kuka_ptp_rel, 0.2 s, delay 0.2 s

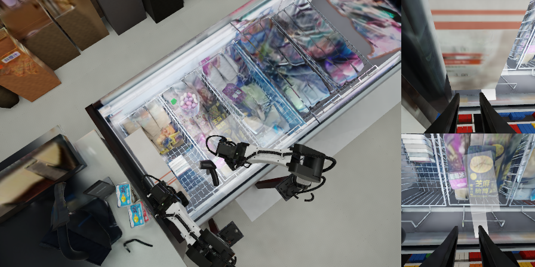R joints 36 106 60 -46 1 35, 246 -55 419, -1 -3 -100, 2 -100 3, 35. L joints 12 95 51 -47 2 11, 248 275 430, -3 -4 -100, 1 -100 4, 34. Camera 229 166 1620, 18 -14 -97, -60 -80 0

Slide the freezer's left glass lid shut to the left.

R: PTP_REL {A1 -0.05, A2 -0.29, A3 4.14, A4 -4.80, A5 -0.20, A6 0.12}
R: GRIP(35.2)
L: PTP_REL {A1 0.06, A2 -0.54, A3 3.57, A4 -4.31, A5 0.13, A6 0.06}
L: GRIP(34.9)
